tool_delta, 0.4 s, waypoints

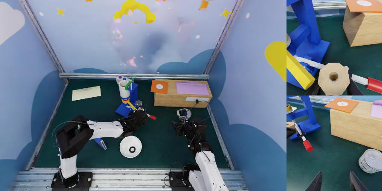R 211 731 408, -33 48 81, 93 1 38, 47. L -6 770 491, 19 49 85, 98 -4 -19, 40. Camera 880, 2 77 63, 100 -2 0

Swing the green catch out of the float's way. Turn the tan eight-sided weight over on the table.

R500500500500500500501 L539509499496512491489
